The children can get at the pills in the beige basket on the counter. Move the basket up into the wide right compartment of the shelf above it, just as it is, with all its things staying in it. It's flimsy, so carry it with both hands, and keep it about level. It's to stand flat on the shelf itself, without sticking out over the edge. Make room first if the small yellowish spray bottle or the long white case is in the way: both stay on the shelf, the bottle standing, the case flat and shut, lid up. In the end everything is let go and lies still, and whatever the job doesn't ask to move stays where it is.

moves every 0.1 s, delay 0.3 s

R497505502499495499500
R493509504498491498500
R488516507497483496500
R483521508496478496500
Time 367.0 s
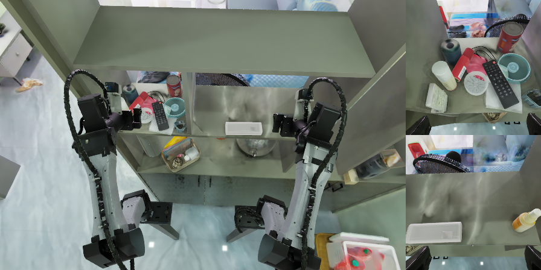C561 R571650355504558582600501495093 L434650359504557582600497496093

R480522509496474495500
R478521508496472494500
R478521508497471494500
R477521507497471495500
R477520506497471495500
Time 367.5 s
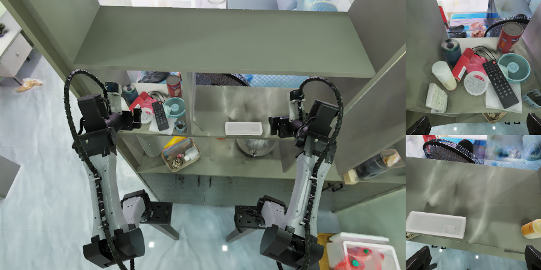C561 R567657358490564576599496516093 L434650359504557582600497496093

R477519505497471495500
R476517505497470495500
R476513506498470495500
R477510506499470495500
R478509505499470496500
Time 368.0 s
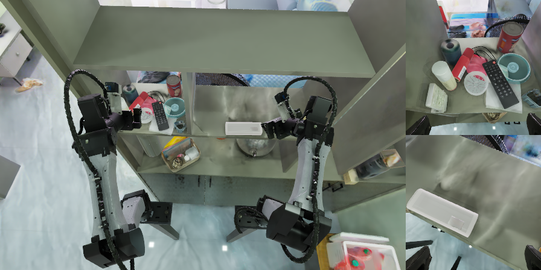C561 R562668361472571564589493546093 L434650359504557582600497496093

R479510504498470496500
R479510503497470497500
R480510501497470497500
R480510500496471497500
R481510499496471498495
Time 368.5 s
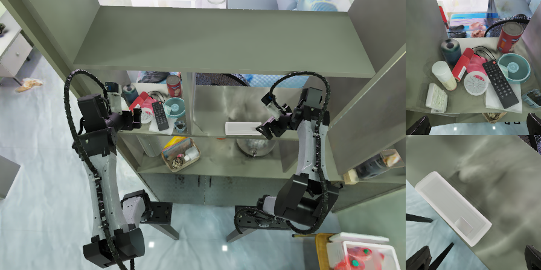C561 R556676365458578546566491575093 L434650359504557582600497496093

R481510498495471498495
R483511497494471498495
R484511496494472497500
R487507494495479498500
R489507492495482498500
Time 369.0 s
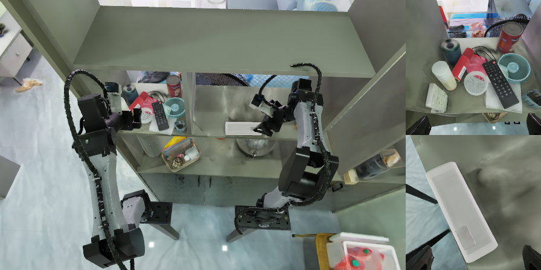C561 R551681368451583527537492593088 L434650359504557582600497496093

R491505492495484498500
R492506494494484498500
R492507494494486499500
R492507493494487499500
R492507492494487498500
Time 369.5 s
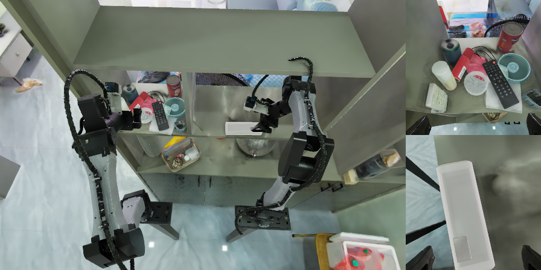C561 R549684370450585515517493598087 L434650359504557582600497496093

R492505493494487498500
R494504492494491499500
R496502491494494500500
R497501490495496501500
R496500491495497501500
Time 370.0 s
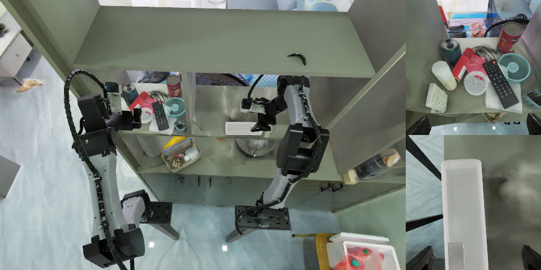C561 R547686370451587507505494600087 L434650359504557582600497496093

R496500492495498502500
R496500492495498502500
R496500493496498501500
R497500496497499501500
R497499497
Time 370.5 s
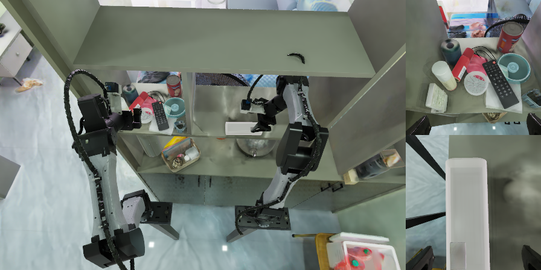C561 R547686369452587504502496600087 L434650359504557582600497496093

hold
hold
hold
hold
hold
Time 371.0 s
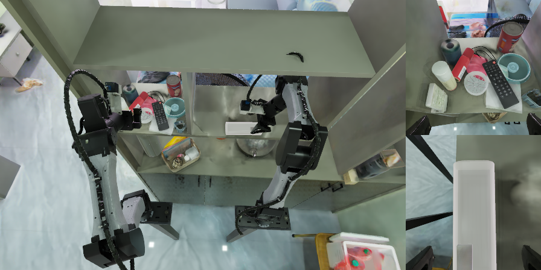C561 R547686368451587501501499600087 L434650359504557582600497496093

R494508499
R488516497
R486523497
R487522499
R490518504504502501500
R490518505505502501500
R492513505504502501500
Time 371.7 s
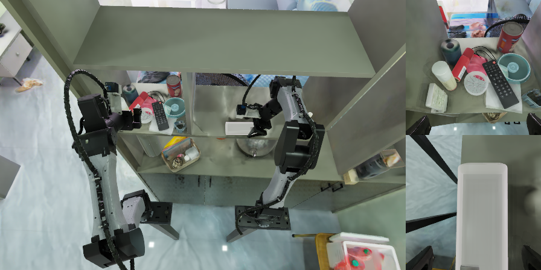C561 R542694366451587497499503600087 L434650359504557582600497496093

R493509504504502501500
R496505503503502500460
R499505500502502499460
R500504497500502499476
R501504498500502498492
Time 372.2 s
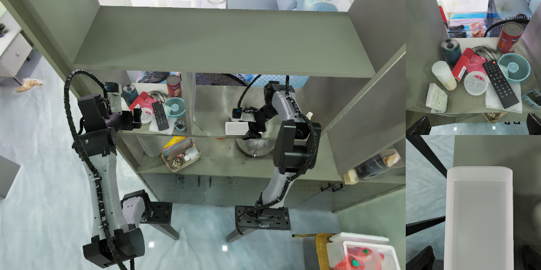C561 R540698368449586501499498600069 L434650359504557582600497496093

R501504498500502498492
R502504498500502498492
R502491498
R502477498
R497471502500505498490
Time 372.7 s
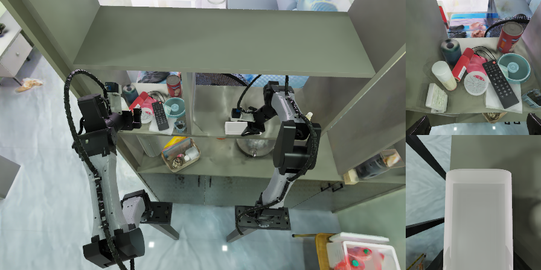C561 R539698367449586502501498600053 L434650359504557582600497496093

R491465507501511499490
R485472511501518500490
R481478513501523500490
R480483519502527500490
R480488521503529500490
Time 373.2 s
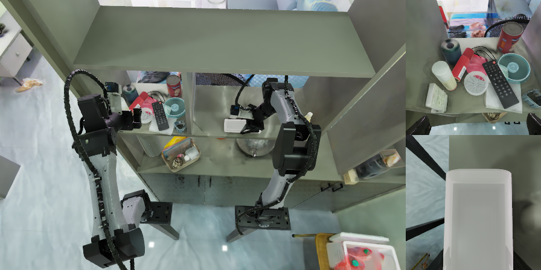C561 R536693368451587504510501599053 L434650359504557582600497496093

R481491522503530500490
R482490525504531500490
R482488528505531501490
R483486529506531501490
R483486529507531501490
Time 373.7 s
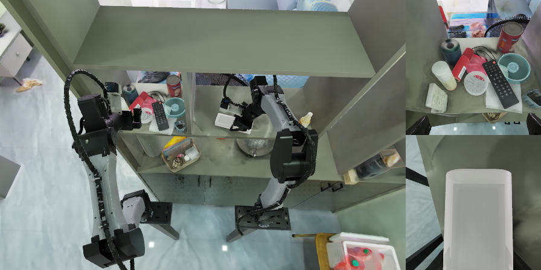C561 R526693372457589515540504592053 L434650359504557582600497496093

R483485529507532501490
R483484530507532501490
R483483531508532501490
R483483532508532501490
R483484533508532501490
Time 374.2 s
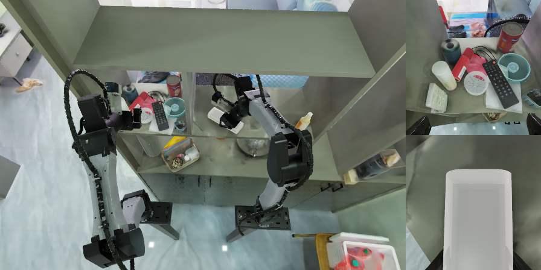C561 R518694378467590528568503573053 L434650359504557582600497496093

R482485536508532501490
R482486537508532502490
R488487532508525502490
R491490529508521502490
R494492527508518502490
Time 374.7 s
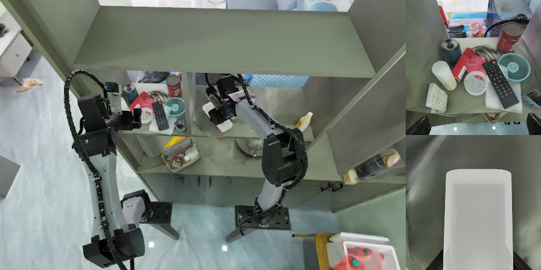C561 R511694383478590537587500550053 L434650359504557582600497496093

R493493527508515502490
R493494524508510502490
R495493522509507502490
R497495520508504502490
R498498519507503501490
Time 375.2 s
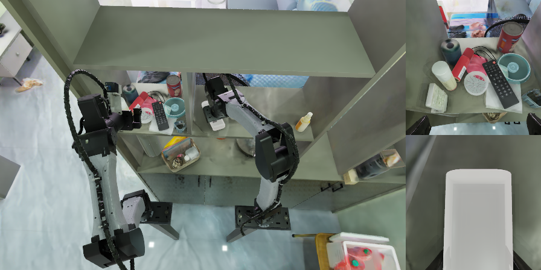C561 R508697386487591540594500533053 L434650359504557582600497497093

R498502516506502501490
R499503515506502500490
R499501514506502500490
R500500512504502500490
R500499510504502500490
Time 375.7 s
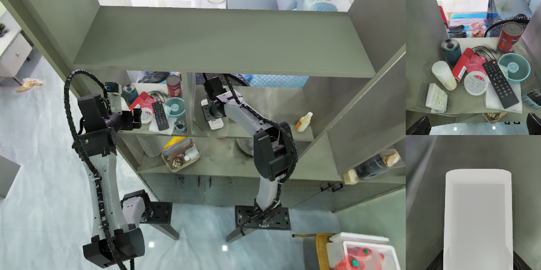C561 R508697388486589544595500530053 L434650359504557582600497497093

R501499510503502500490
R501499510503501500490
R501499509503501500490
R501499507
R501498505
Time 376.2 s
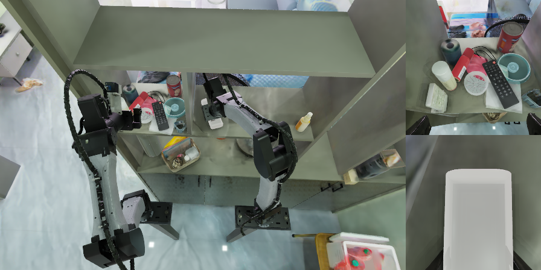C561 R507697389487588545596499530053 L434650359504557582600497497093

R501498504
R500498502
R500498502
R500498501
R500498501
